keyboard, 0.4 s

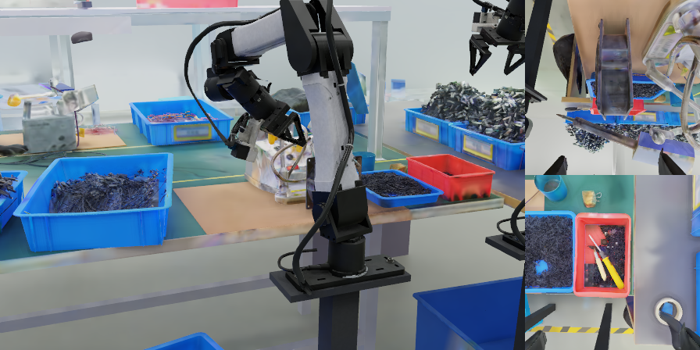R 518 151 1387, -18 89 43, 94 2 34, 92. L 66 282 1255, 64 71 29, -42 1 91, 61. Camera 455, 0 28 96, 100 0 0

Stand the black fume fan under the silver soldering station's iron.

esc
